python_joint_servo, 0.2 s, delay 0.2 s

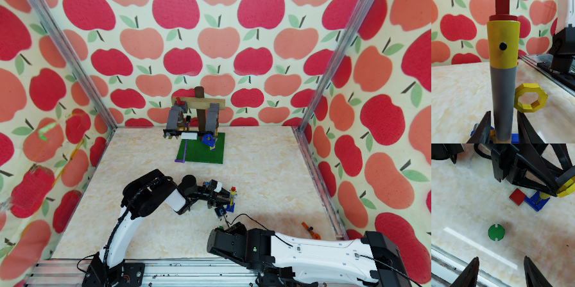R joints 79 63 39 -46 25 45, 111 -95 95, 47 22 -85, 48 -88 4, 52. L joints -42 138 56 82 59 0, 253 -114 68, -20 -98 0, -98 20 -2, 31. Camera -59 -56 798, 65 0 -76, 0 -100 0
right.servo_j([1.381, 1.107, 0.689, -0.801, 0.429, 0.783])
right.gripper.move(0.052)
left.servo_j([-0.738, 2.401, 0.984, 1.428, 1.038, 0.000])
left.gripper.move(0.031)

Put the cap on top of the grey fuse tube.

right.servo_j([1.348, 1.151, 0.649, -0.690, 0.373, 0.743])
right.gripper.move(0.053)
